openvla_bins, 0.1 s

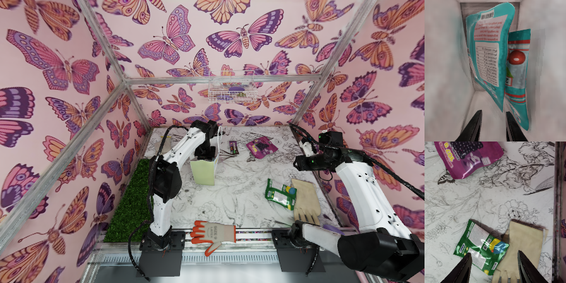R 424 111 660, 1 26 97, 100 -2 -1, 50. L -33 103 753, 4 65 76, 99 6 -10, 27. Camera 797, -1 -63 -77

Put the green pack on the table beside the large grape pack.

128 128 128 128 128 128 136 129 123 119 135 129 121 76
